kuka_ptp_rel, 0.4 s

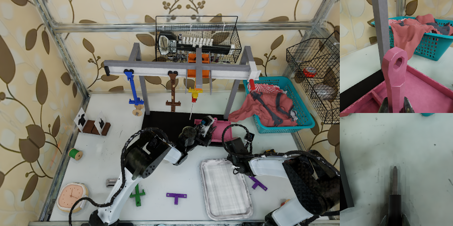R joints 23 92 31 3 33 43, 324 -265 20, 61 -32 -72, -48 -87 -3, 13. L joints -44 138 73 58 7 1, 430 -141 88, 62 -77 -11, -78 -62 -1, 14. Camera -115 49 881, 62 2 -78, 0 -100 -2

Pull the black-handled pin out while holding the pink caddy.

R: PTP_REL {A1 0.00, A2 0.41, A3 -0.03, A4 0.42, A5 -0.03, A6 0.32}
R: GRIP(0.0)
L: PTP_REL {A1 -0.26, A2 0.91, A3 0.20, A4 0.45, A5 -0.08, A6 -0.11}
L: GRIP(0.0)
